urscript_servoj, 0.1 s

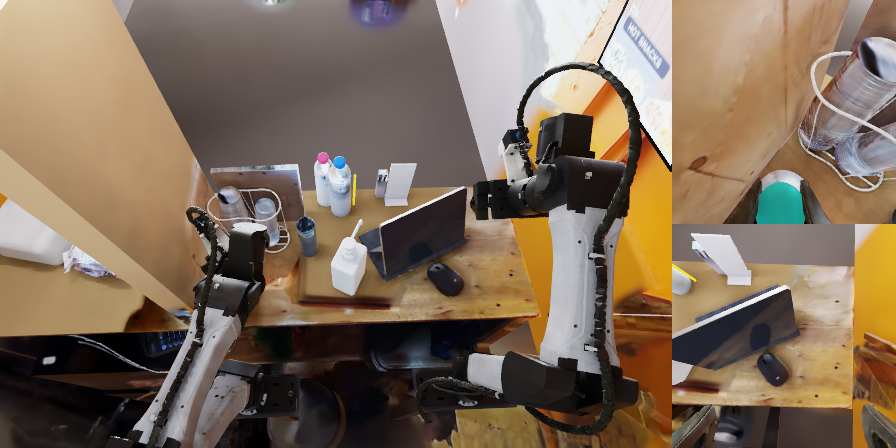R joints -12 78 98 -83 -6 -12, 282 -272 310, 46 1 -89, 3 -100 0, 93. L joints -13 53 39 -35 -39 -35, 267 278 183, 64 50 -58, 61 -79 -1, 26. Camera -83 34 894, 49 0 -87, -3 -100 -2
servoj([-0.2042, 1.3637, 1.7114, -1.4486, -0.1027, -0.2071]) # right
rq_move(0) # right
servoj([-0.2281, 0.9299, 0.6841, -0.6032, -0.6832, -0.6091]) # left
rq_move(184) # left

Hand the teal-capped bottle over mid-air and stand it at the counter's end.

servoj([-0.1856, 1.3387, 1.6789, -1.4094, -0.1210, -0.2237]) # right
servoj([-0.2283, 0.9302, 0.7244, -0.6396, -0.6851, -0.6092]) # left
rq_move(255) # left
